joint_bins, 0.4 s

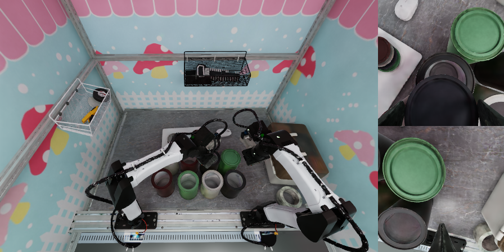R joints 18 72 76 -82 0 0, 219 -234 203, 19 6 -98, 30 -95 0, 0. L joints -54 96 89 -50 -1 -1, 255 -41 190, 31 -41 -86, -80 -60 0, 88. Camera -115 47 878, 63 0 -78, -1 -100 0

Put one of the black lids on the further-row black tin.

128 128 128 128 128 128 0 127 138 139 129 129 128 220
